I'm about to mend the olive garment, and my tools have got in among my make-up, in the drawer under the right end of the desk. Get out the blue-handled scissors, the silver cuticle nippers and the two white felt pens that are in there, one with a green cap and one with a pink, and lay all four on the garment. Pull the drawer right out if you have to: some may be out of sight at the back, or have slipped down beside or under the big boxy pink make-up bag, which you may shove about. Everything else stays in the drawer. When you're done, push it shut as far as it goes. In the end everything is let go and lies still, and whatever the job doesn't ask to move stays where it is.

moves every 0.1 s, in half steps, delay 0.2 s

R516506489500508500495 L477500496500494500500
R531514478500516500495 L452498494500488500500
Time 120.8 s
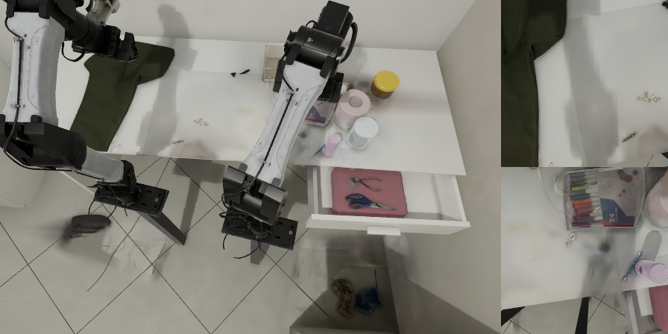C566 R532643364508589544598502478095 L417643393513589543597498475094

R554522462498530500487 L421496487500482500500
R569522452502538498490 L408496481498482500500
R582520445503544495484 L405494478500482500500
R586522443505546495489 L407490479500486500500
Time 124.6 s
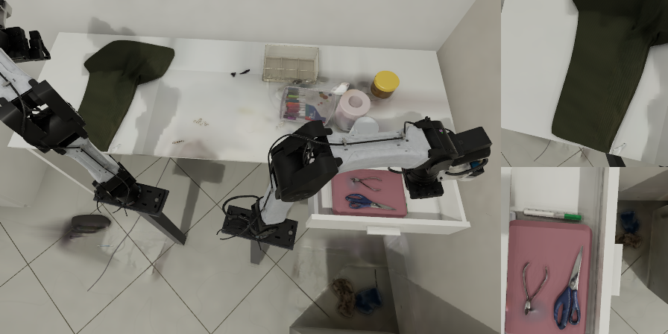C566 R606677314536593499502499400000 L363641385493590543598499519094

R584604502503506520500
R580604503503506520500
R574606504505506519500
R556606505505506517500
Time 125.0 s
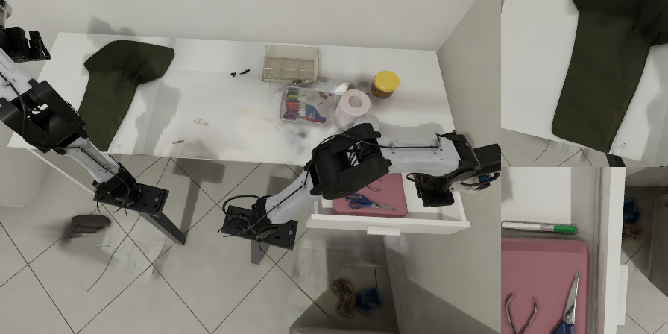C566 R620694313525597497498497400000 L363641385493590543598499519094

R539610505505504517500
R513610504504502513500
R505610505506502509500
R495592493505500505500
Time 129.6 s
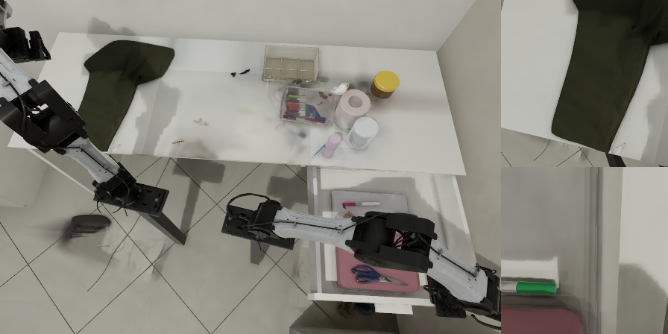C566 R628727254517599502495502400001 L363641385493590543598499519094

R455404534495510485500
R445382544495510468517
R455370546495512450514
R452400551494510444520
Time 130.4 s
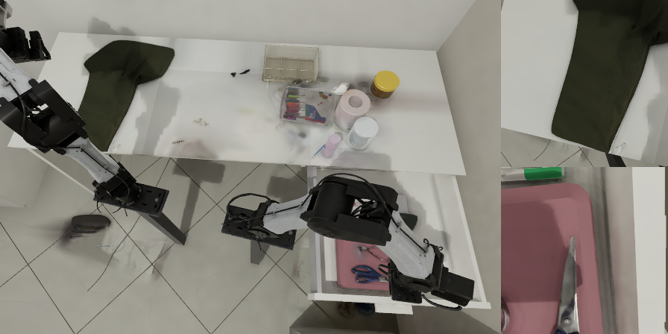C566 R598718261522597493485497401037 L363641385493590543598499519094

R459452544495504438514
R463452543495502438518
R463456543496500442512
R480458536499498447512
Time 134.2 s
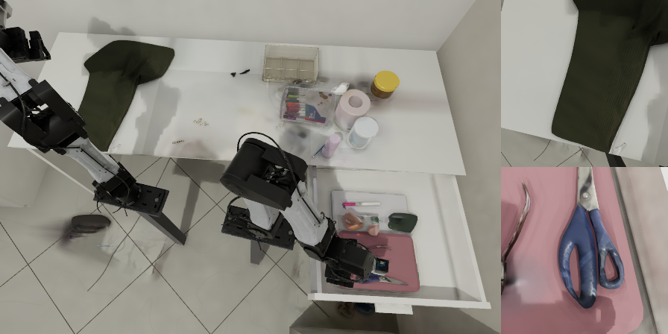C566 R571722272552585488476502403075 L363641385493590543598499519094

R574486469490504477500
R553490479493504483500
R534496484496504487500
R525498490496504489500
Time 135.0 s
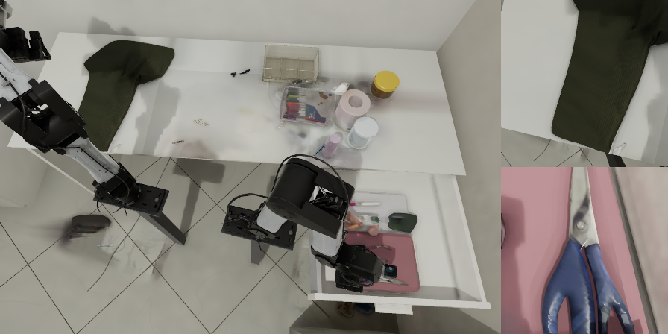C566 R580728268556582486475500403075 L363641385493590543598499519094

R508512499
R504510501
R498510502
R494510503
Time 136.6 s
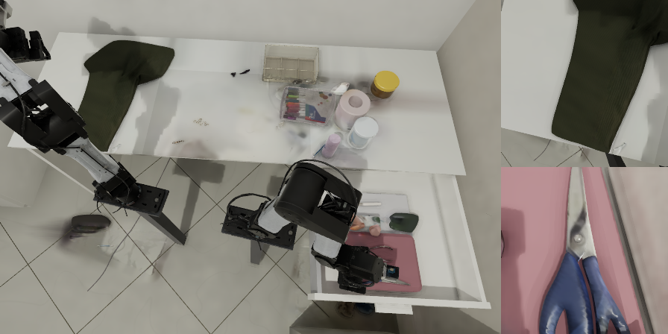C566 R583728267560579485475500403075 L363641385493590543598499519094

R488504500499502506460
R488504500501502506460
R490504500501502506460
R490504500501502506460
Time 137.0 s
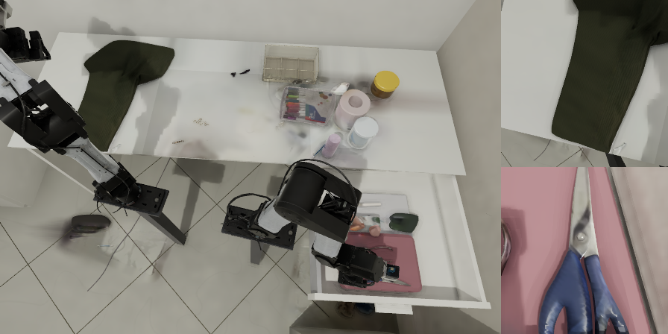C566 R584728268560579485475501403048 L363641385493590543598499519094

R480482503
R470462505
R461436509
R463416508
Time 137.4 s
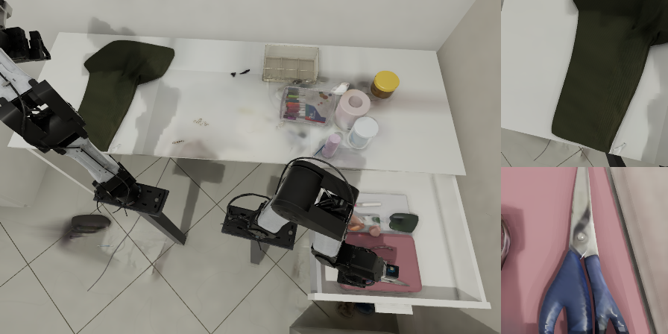C566 R582727268558580485474500403048 L363641385493590543598499519094

R471422509
R475438508
R487468508
R501480504
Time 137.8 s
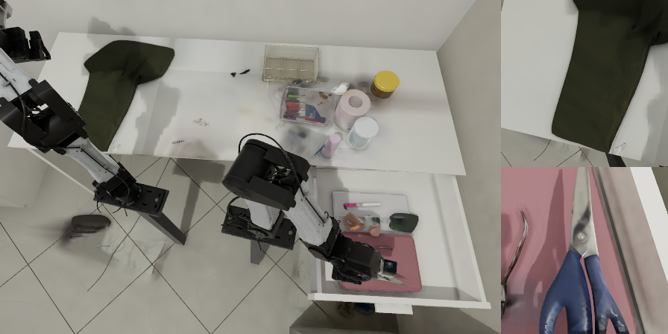C566 R575715269557580483473499404048 L363641385493590543598499519094

R518480499501496492490
R527472493498496486490
R533468490497496484490
R535468490495496483490
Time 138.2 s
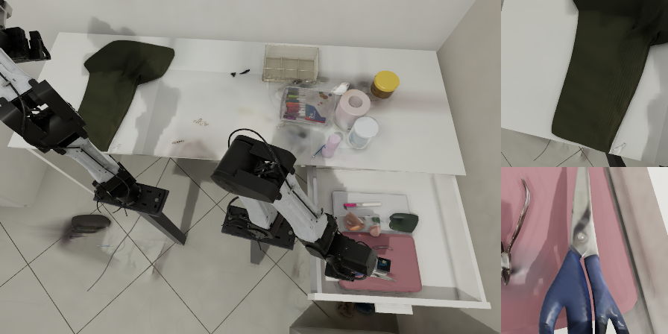C566 R570716271551584485473500404048 L363641385493590543598499519094

R535468492495496483490
R529474493497496484490
R521480494498498488490
R514486498499498492490
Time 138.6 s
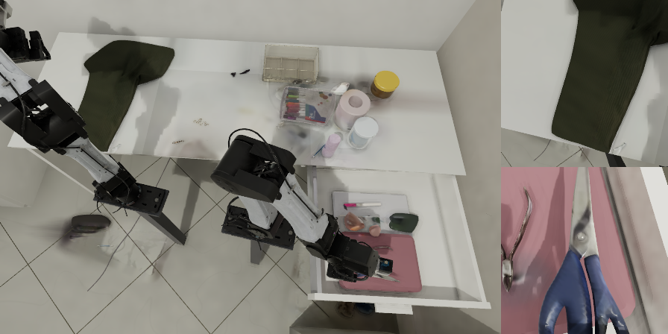C566 R572714271554583485473500404048 L363641385493590543598499519094

R508492499
hold
hold
hold
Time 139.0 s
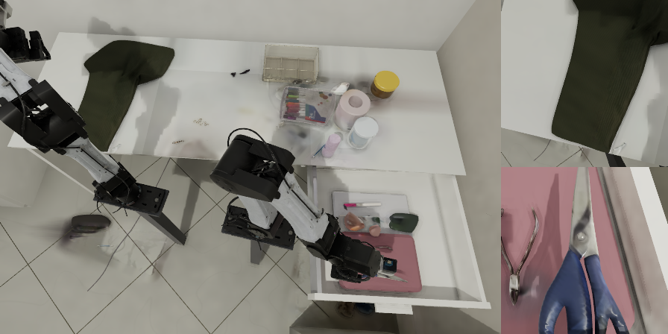C566 R575712270558580485474500403048 L363641385493590543598499519094

hold
R499474504
R497446507500498500490
R492410534500488502490
R483396564503480506490
R467416613506466513490
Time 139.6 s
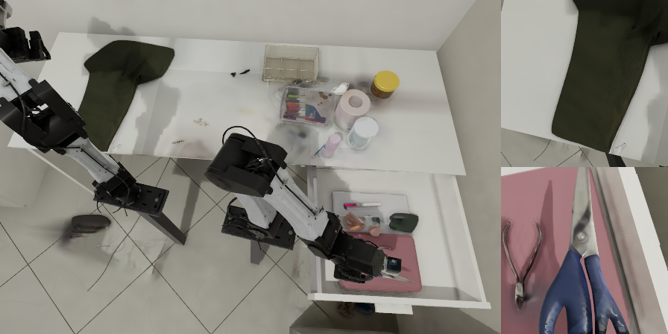C566 R576705269561578483475499403048 L363641385493590543598499519094

R453442642508458521490
R444478660507452527490
R442496658505452528490
R445502650502454524490
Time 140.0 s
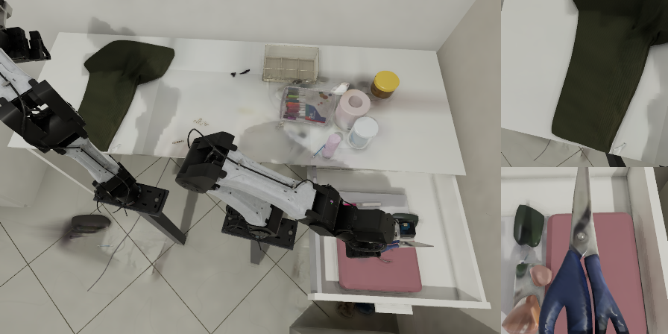C566 R578685286568573496497498400048 L363641385493590543598499519094

R449498643499458520490
R457492639496460515490
R463486636496460511490
R462490632493462509490
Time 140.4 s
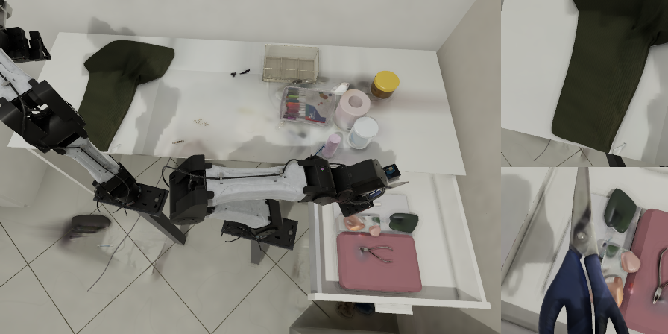C566 R571681315561577521532500405048 L363641385493590543598499519094

R462492630493462507490
R451494630493460505490
R445494627494458503490
R434498625496458499490
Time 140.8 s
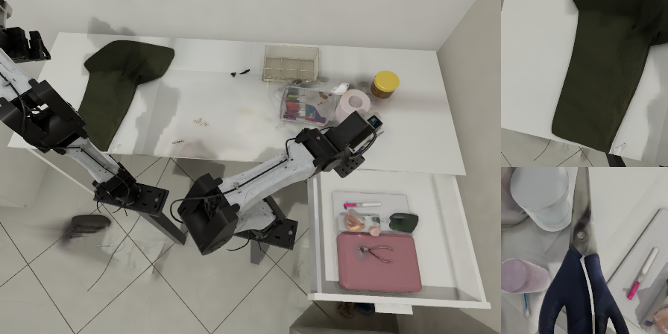C566 R564677342549578537559501420048 L363641385493590543598499519094

R428500622499458496490
R415504618501458496490
R408506613503460495490
R396508605505462495490
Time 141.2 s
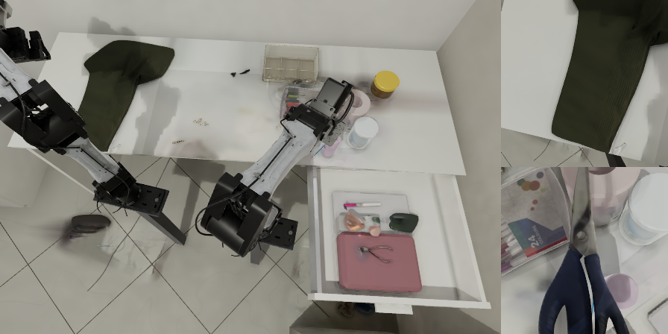C566 R551677363535579550581501441048 L363641385493590543598499519094

R389512598507466493490
R383516585507470493490
R379522578509472494490
R375528566509476494490
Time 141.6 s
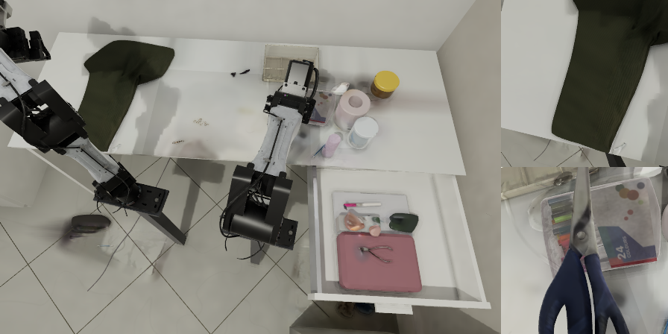C566 R530679380520578559594501466048 L363641385493590543598499519094

R372534560509480494490
R369542551508482497490
R368546547508484497490
R370544545508484497490
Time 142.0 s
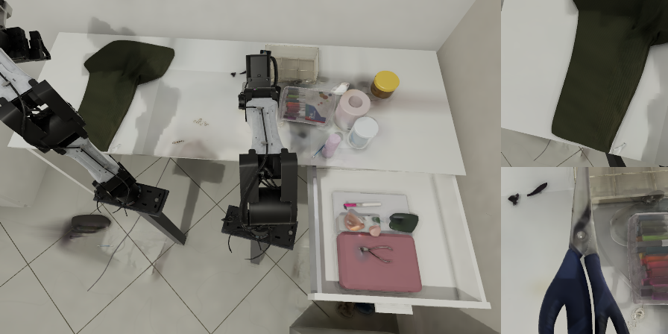C566 R506681391508575566599501488048 L363641385493590543598499519094

R368540545510484496490
R364532548510484496490
R361520550512486498490
R356514549514486500490
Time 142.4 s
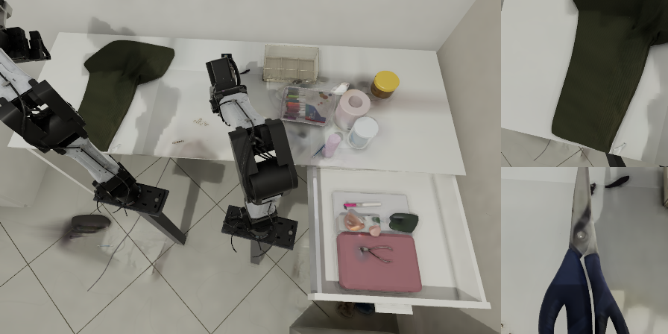C566 R481689397497575566600500505048 L363641385493590543598499519094

R356518545512486500490
R357522539510486498490
R356526535508486499490
R354526527506488499490
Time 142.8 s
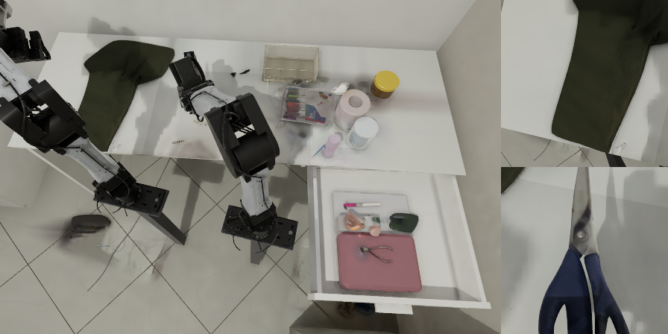C566 R455692403486572568598500520048 L363641385493590543598499519094

R354526523504488497490
R353526517501488496490
R356532511499490494490
R360540502494490491490
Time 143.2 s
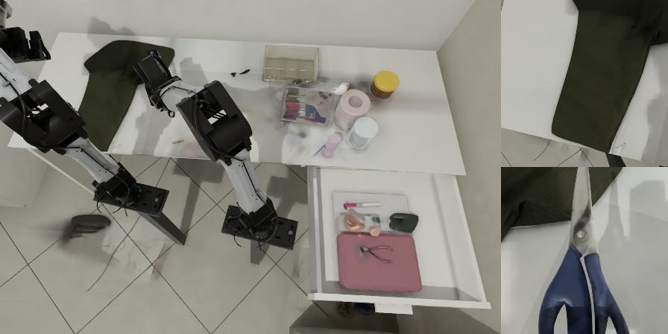C566 R428694408475569569594501533048 L363641385493590543598499519094

R364550497492490487490
R367554494491490485490
R369560494491490483490
R393580490491492483490
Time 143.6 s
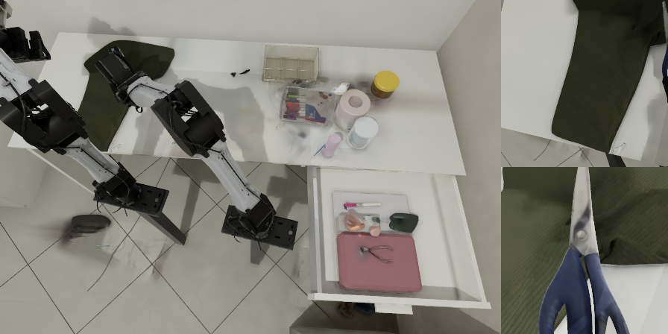C566 R399693411466566567590503543048 L363641385493590543598499519094

R415602488489494482490
R461622486488498480490
R492626487488502480490
R514602487489504482490
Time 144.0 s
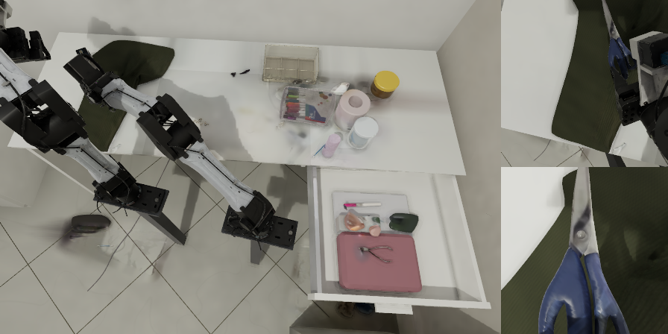C566 R377698411460565564586504551048 L363641385493590543598499519094

R515568491494504487490
R511546494496504489490
R511542494496504490490
R511542494496506490490
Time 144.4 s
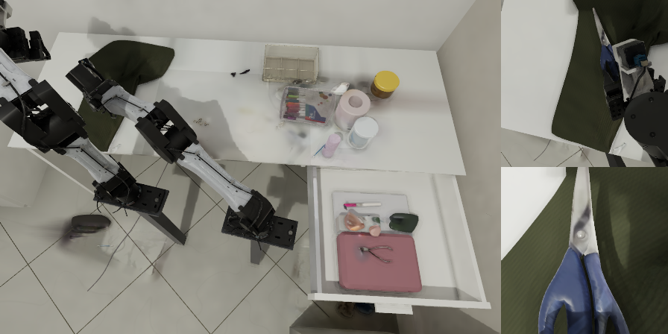C566 R376707411462569562586502551048 L363641385493590543598499519094

R511542494496506490490
R511540494496504490490
R509532494499504492490
R505516495
R504504497
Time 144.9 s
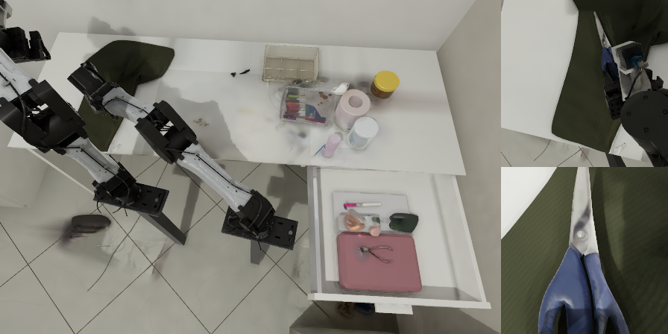C566 R377711410465571561586500550048 L363641385493590543598499519094

hold
hold
R501494504
R497488505
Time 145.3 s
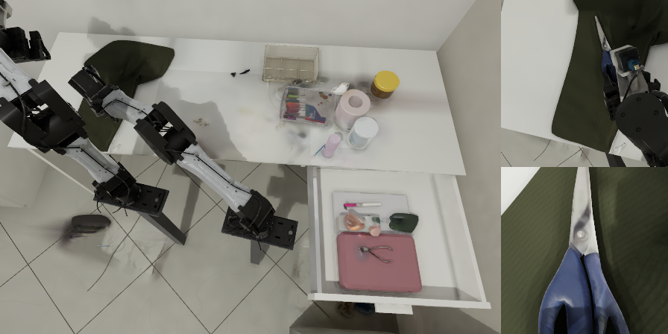C566 R378713409467572561587498549048 L363641385493590543598499519094

R497486505
R497486505
R496488503
R496488503
R498490502
R498490502
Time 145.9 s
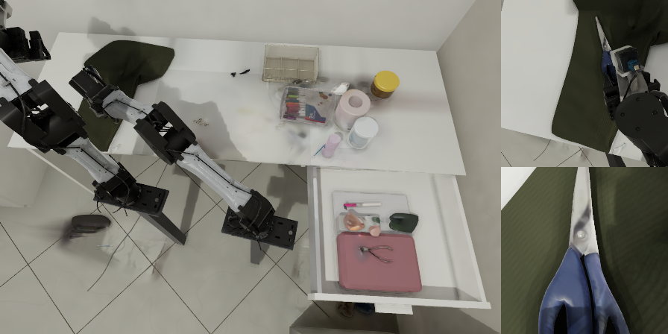C566 R378713409467572561587498549048 L363641385493590543598499519094

R498490502
R500492502
R500492502
R500492500
R500492502
R500492502500500500514
R500492500500500500513
R500492502500500500512
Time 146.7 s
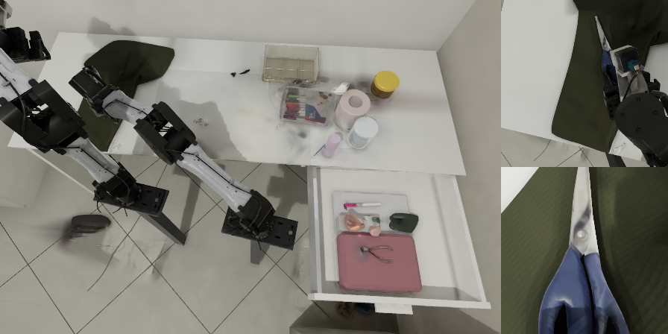C566 R377713409467572561587498549048 L363641385493590543598499519094

R500494502
R500494500
R500494500
R509470492
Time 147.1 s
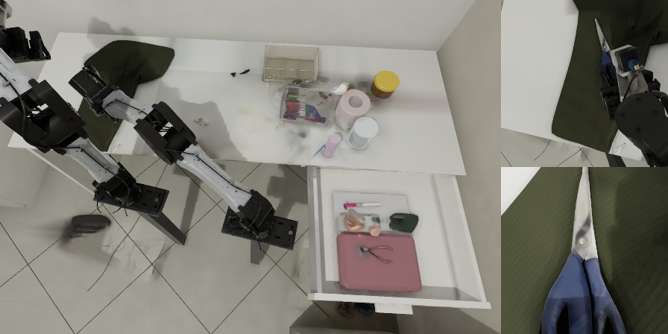C566 R377713410467571562587498549059 L363641385493590543598499519094

R518442487
R562420481498504500500
R598408477500508500500
R635434483500514502500
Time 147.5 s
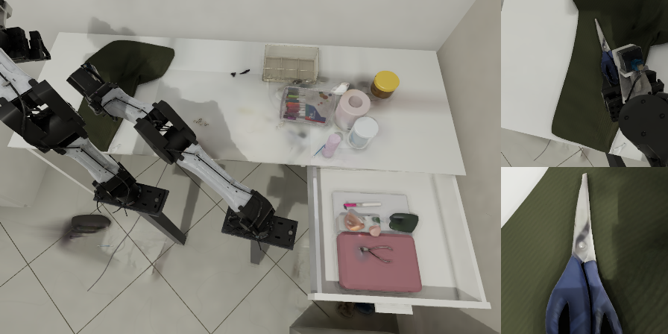C566 R379708409467571562587498549059 L363641385493590543598499519094

R651458504505520507500
R663490515505524505500
R663508515505524503500
R656506508507522505500
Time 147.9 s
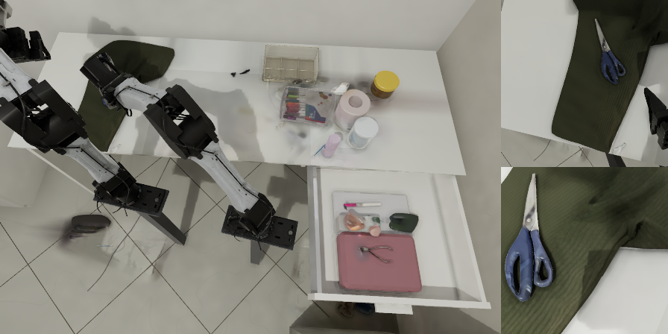C566 R401695405472572563590498543059 L363641385493590543598499519094

R655496504507522505500
R652486500507522505500
R652482496507522505500
R654486488505522503500
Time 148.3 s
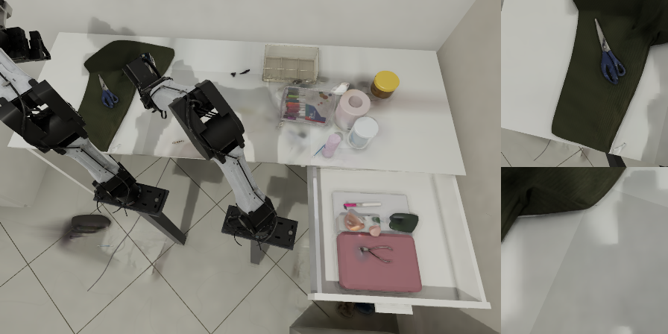C566 R430696406481572567596498529059 L363641385493590543598499519094

R657492479500520500500
R655494471496520501500
R652494466494518499500
R651498458490518500500
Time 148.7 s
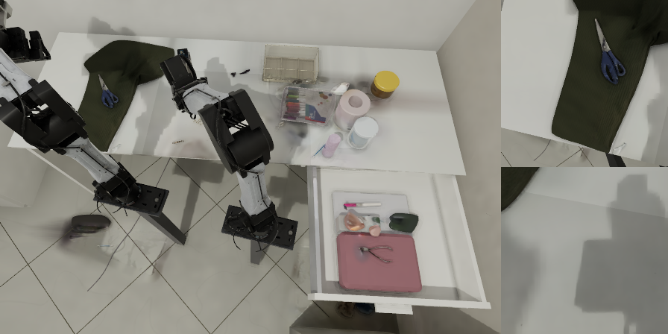C566 R457690405491570571599499514059 L363641385493590543598499519094

R650504450486518498500
R648510442481518497500
R647514436477518498500
R644516431475518498500
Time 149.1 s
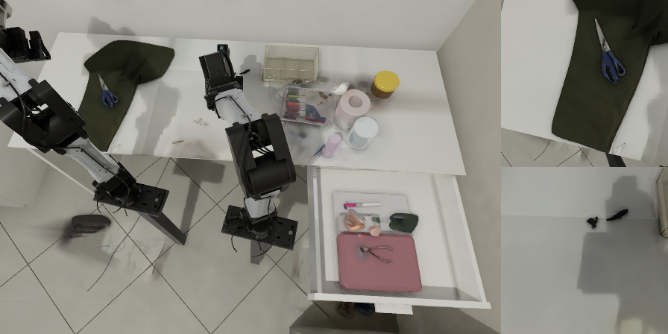C566 R485683401502568573600501497059 L363641385493590543598499519094

R642516427474518500500
R637520422472518503500
R632520418472518505500
R625520414473518507500
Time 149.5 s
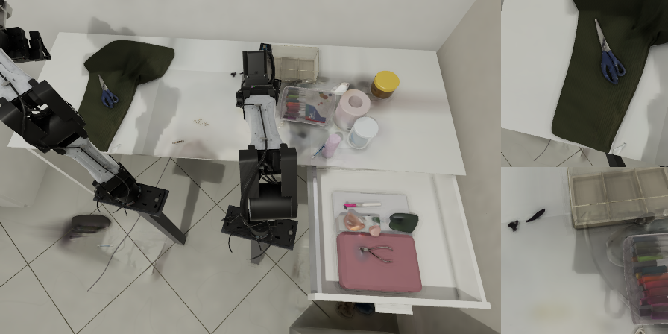C566 R513677394515570570598500478059 L363641385493590543598499519094

R619512411477518508500
R614508405481520509500
R609506402486522511500
R599514394486524511500
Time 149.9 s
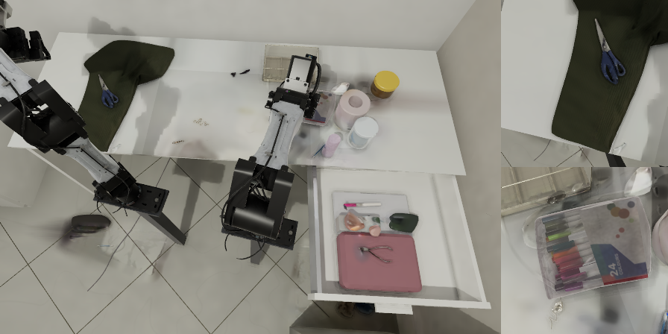C566 R539676380527576559591499459059 L363641385493590543598499519094

R592518389488526512500
R581524381490528514500
R576526375494530513500
R563534371496530513505
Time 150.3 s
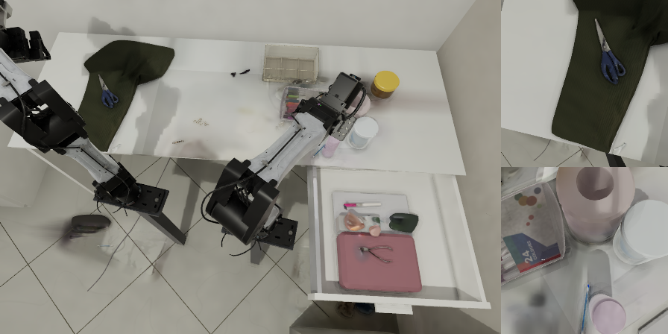C566 R561675361539579548579498439059 L363641385493590543598499519094

R552544367498530514505
R539558363499530516505
R531564363501530516500
R525566364502530514500
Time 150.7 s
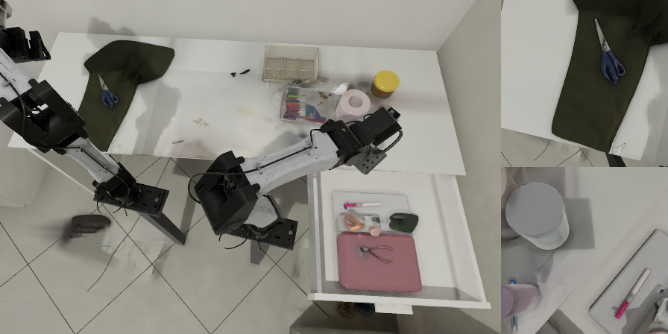C566 R576675337549579536560499420064 L363641385493590543598499519094

R528562367506530511500
R533562371508530509500
R541566373509530507500
R540590381509528507506
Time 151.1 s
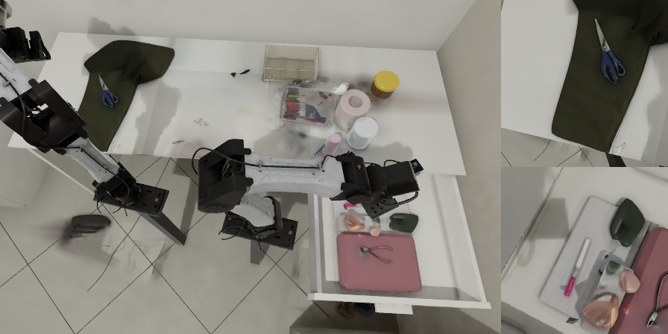C566 R583681310554581521536500407065 L363641385493590543598499519094

R540606388509526505506
R534626417509518503500
R532636438508512499500
R524620474508502497500
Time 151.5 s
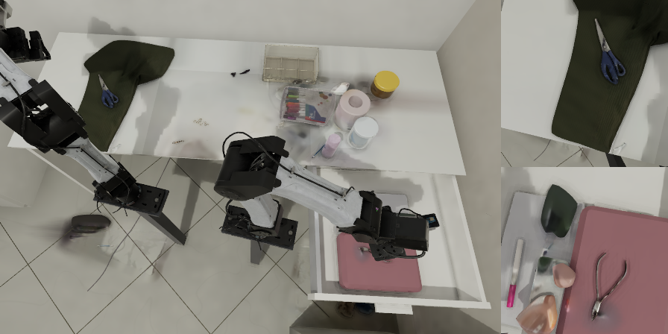C566 R589693286555583510513503401070 L363641385493590543598499519094

R519598491505498493500
R515556506505494491500
R510532510505492493500
R502522514506492497500
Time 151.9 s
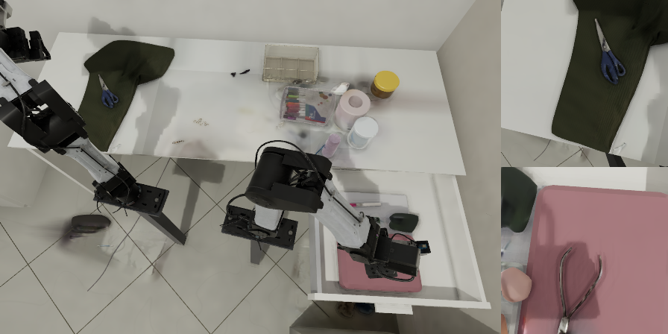C566 R592709279554584507506504400071 L363641385493590543598499519094

R495524517508492501500
R489528520509494505500
R487530520509494505500
R487528518507494507500
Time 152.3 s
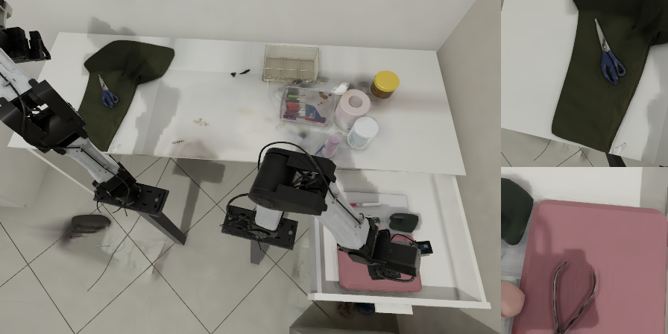C566 R594709278559581506507502400071 L363641385493590543598499519094

R488520512505496505500
R495508507
R496504503
hold
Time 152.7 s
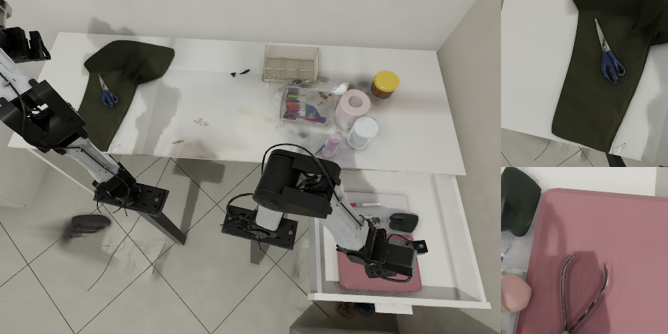C566 R593712280556582510509505401071 L363641385493590543598499519094

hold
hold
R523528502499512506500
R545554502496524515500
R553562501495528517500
